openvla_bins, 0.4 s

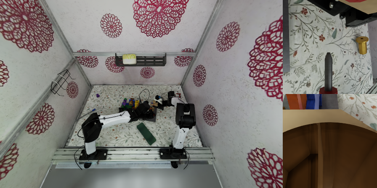R 121 106 930, -85 18 49, 21 -75 63, 20. L 104 179 812, 71 20 68, 70 -33 -64, 14. Camera 887, 0 -64 -77

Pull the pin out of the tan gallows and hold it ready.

128 128 128 128 128 128 0 129 130 128 128 128 130 29
